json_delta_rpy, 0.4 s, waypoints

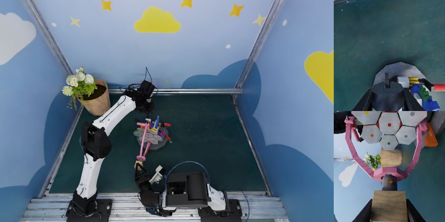R 157 80 114, 91 41 -1, -1 -1 -100, 38. L 477 55 172, 45 -9 -89, -22 -98 -1, 42. Camera -122 -54 889, 63 0 -77, 0 -100 0

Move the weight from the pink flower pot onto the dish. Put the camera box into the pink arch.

{"right": {"position": {"x": -4.4, "y": 3.6, "z": 0.7}, "rotation": {"roll": 0.3, "pitch": -0.1, "yaw": 1.3}, "grip": 0.00}, "left": {"position": {"x": -0.1, "y": 0.0, "z": -0.3}, "rotation": {"roll": 0.0, "pitch": 0.0, "yaw": -0.1}, "grip": 0.00}}
